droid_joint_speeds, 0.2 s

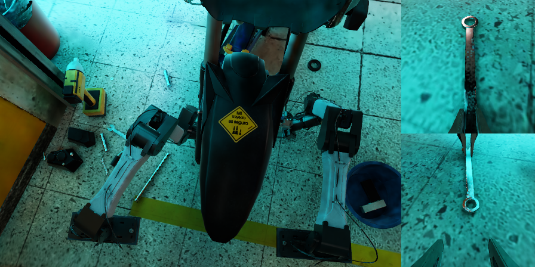R joints -7 179 121 -51 -51 -114, 417 -231 50, -11 80 -59, 99 13 -1, 54. L joints -27 173 91 26 37 41, 387 -4 14, 11 -73 -67, -99 -17 2, 15. Camera 57 -8 1165, 28 5 -96, 7 -100 -3

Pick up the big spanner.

[0.00, 0.00, 0.00, 0.00, 0.00, 0.00, 0.42, 0.00, 0.00, 0.01, -0.02, 0.00, 0.01, 1.00]
